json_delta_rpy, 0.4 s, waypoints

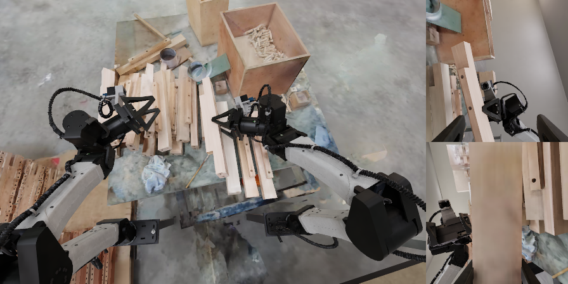R 332 -29 193, 30 90 -32, -12 -30 -95, 40. L 358 163 269, 56 -83 1, -12 -7 99, 73. Camera 57 12 735, 36 -4 -93, -5 -100 2

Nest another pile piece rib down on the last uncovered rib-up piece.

{"right": {"position": {"x": -6.6, "y": -23.4, "z": 24.2}, "rotation": {"roll": -10.6, "pitch": -6.2, "yaw": 1.7}, "grip": 0.00}, "left": {"position": {"x": 4.3, "y": 55.0, "z": -45.0}, "rotation": {"roll": 5.9, "pitch": 7.8, "yaw": -0.8}, "grip": 0.79}}
